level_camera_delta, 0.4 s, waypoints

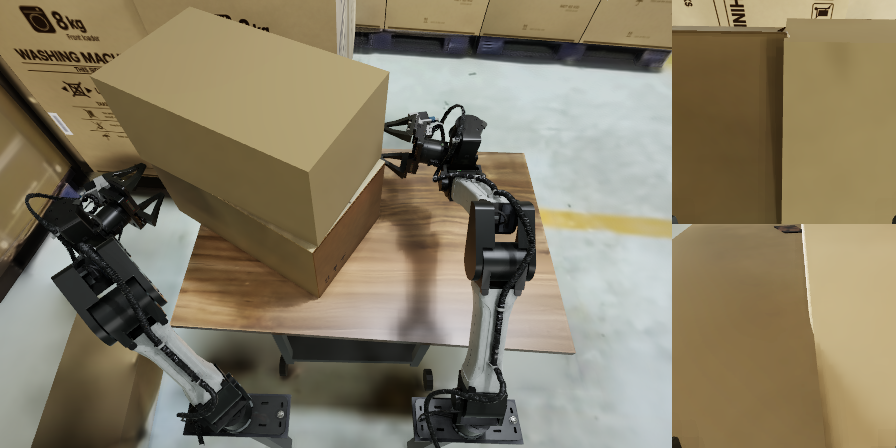R 92 650 653, -96 -1 27, -1 100 2, 94. L -430 669 560, 49 1 87, -1 -100 2, 94. Camera 891, -2 83 55, 100 2 0

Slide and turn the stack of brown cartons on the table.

R494517510497503500501 L503502502500501500500
